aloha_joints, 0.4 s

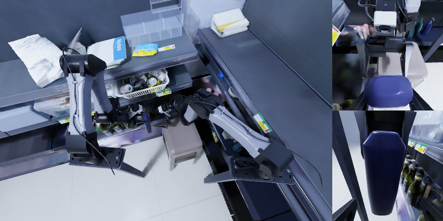R joints 41 188 103 73 -68 -12, 273 134 335, -31 95 -7, 95 31 1, 92. L joints 4 148 28 56 59 58, 248 186 390, 27 -84 -48, -94 -33 4, 54. Camera -84 -1 1078, 49 8 -87, 8 -100 -5
[0.067, 2.586, 0.496, 0.982, 1.025, 1.009, 0.59, 0.716, 3.279, 1.796, 1.282, -1.180, -0.215, 1.00]

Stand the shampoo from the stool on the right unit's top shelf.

[0.070, 2.535, 0.482, 0.986, 1.087, 1.010, 0.15, 0.773, 3.330, 1.881, 1.272, -1.124, -0.155, 1.00]
